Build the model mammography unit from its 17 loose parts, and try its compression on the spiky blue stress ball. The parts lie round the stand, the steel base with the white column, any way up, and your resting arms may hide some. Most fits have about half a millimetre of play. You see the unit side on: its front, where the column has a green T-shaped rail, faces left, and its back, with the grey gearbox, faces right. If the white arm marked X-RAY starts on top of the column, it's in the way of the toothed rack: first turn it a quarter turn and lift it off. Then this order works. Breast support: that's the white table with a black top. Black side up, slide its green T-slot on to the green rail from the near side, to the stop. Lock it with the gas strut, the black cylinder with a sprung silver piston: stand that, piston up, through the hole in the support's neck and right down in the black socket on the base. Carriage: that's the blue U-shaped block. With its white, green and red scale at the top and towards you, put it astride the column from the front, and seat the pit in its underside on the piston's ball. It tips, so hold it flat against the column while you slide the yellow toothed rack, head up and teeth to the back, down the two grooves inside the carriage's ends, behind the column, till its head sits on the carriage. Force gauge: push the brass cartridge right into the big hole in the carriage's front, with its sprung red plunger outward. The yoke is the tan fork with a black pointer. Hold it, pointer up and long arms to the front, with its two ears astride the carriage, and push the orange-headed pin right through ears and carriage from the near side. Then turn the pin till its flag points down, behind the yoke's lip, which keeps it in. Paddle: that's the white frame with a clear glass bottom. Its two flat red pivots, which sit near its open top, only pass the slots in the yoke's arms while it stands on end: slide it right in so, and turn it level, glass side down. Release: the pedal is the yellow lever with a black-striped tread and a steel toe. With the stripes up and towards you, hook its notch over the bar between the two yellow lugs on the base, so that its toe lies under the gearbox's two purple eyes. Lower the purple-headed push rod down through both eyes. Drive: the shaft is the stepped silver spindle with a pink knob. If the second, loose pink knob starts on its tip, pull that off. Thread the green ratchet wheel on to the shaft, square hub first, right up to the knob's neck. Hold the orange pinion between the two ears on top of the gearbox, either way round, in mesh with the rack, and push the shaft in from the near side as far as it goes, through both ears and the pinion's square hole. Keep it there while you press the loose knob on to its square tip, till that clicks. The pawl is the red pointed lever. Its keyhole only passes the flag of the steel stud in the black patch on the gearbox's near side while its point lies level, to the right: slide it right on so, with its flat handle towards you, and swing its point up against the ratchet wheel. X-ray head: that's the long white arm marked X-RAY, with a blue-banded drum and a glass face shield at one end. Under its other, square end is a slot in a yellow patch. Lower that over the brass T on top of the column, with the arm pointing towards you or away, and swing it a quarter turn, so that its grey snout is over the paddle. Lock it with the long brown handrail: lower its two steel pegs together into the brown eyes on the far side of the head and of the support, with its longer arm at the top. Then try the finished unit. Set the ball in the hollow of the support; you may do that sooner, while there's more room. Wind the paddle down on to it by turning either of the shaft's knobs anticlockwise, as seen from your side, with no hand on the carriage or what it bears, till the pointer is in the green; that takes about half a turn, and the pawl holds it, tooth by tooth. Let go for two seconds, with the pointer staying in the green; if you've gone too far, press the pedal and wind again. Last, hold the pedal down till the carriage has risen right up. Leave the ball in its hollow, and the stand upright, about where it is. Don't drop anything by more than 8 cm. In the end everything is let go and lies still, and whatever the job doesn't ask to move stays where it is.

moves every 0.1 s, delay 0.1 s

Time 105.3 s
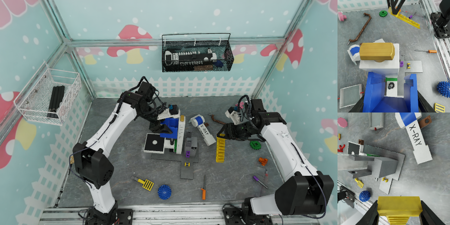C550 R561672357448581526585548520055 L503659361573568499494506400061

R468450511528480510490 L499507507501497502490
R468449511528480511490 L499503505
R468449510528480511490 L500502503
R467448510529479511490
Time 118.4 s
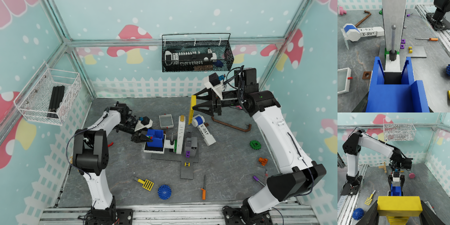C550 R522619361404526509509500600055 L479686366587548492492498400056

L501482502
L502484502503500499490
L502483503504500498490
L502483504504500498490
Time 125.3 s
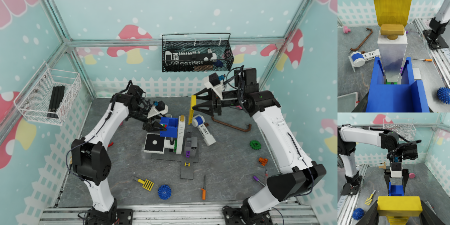C550 R522619361404526509509500600055 L497659363587549493492500400056

hold
L503500499
L505500498
L506500498
L506500498
L507501497
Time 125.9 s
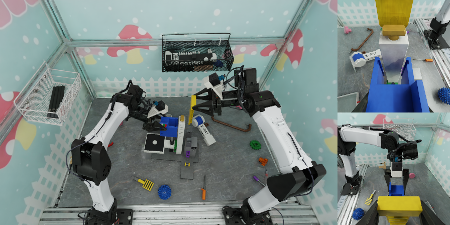C550 R522619361404526509509500600055 L497659364587549494493500400056

L509501496
L510501496
L508501496
L505501497
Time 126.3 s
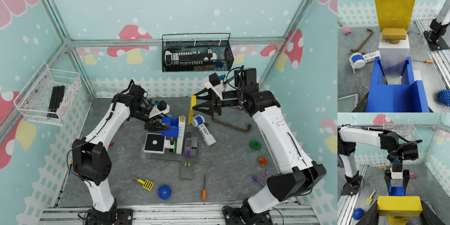C550 R522619361404526509509500600055 L499659364587549493493500400056

L503501498
L502501498
L502501498
L502501498
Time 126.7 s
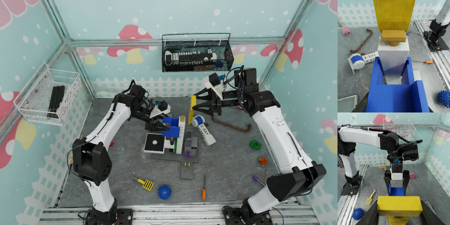C550 R522619361404526509509500600055 L499659364587549493492499400056

hold
L500498499
L500497499
L500498499
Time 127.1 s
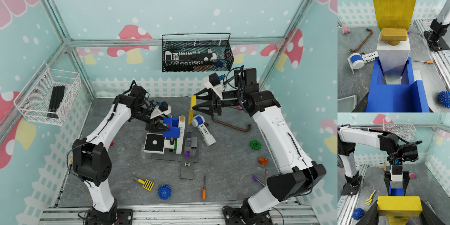C550 R522619361404526509509500600055 L500660363587549493493499400056

L500498499
L500498499
hold
hold
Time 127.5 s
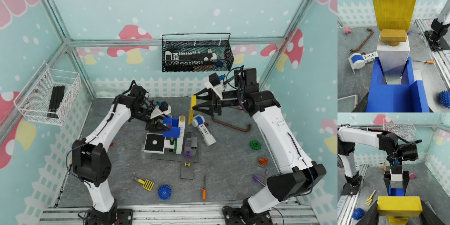C550 R522619361404526509509500600055 L500659363587549494493500400056

hold
L507499499
L512499498
L515499498
L512500499
L511500499
L510499499
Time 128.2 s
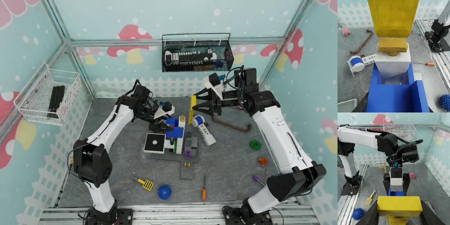C550 R522619361404526509509500600055 L504659363587549494493501400056

L510500499
L509500499
L508500499499500499490
L508500499
